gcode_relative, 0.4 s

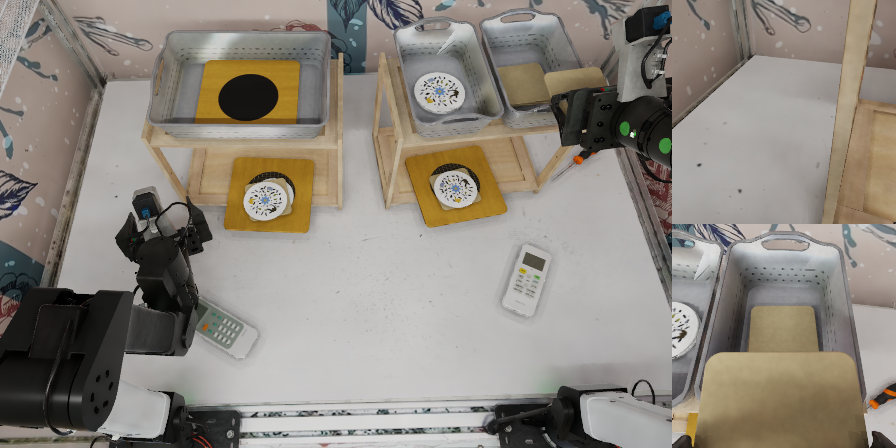R 375 -281 340, 82 11 -56, 13 -99 0, 79. L 354 349 94, 92 34 -21, 34 -94 -5, 93. Camera -23 50 808, 44 -1 -90, -2 -100 0

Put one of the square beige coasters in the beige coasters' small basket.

T1 G91 G1 X52.5 Y3.3 Z-4.8 A-0.3 B3.0 C-1.0 S76.0
